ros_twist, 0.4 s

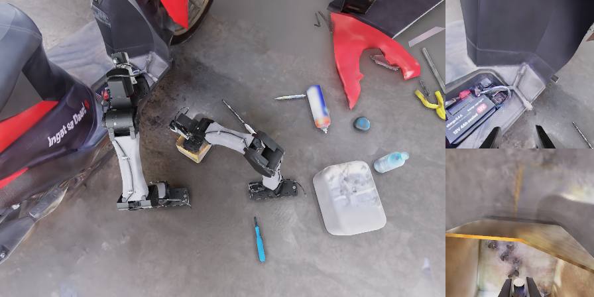R 221 93 76, 16 24 -96, 84 -54 1, 14. L 336 236 426, 82 1 -57, 9 -99 12, 32. Camera -164 -5 1298, 27 -2 -96, -8 -100 0

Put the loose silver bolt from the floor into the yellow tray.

right_twist: {linear: {x: 0.002, y: 0.002, z: -0.057}, angular: {x: 0.00, y: 0.00, z: 0.00}}
right_gripper: {position: 0.007}
left_twist: {linear: {x: 0.000, y: 0.000, z: 0.000}, angular: {x: 0.00, y: 0.00, z: 0.00}}
left_gripper: {position: 0.032}
